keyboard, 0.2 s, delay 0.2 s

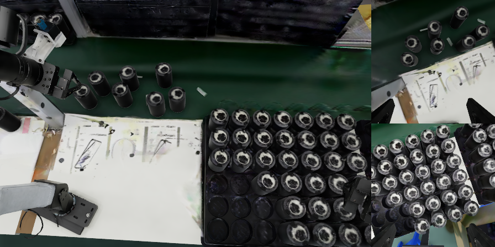R 372 494 64, 18 87 45, 93 0 -37, 95. L -312 502 350, 20 89 42, 92 -2 -40, 95. Camera 801, 0 91 41, 100 0 0

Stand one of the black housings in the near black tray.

L> d18 f17 w6 e2 x10
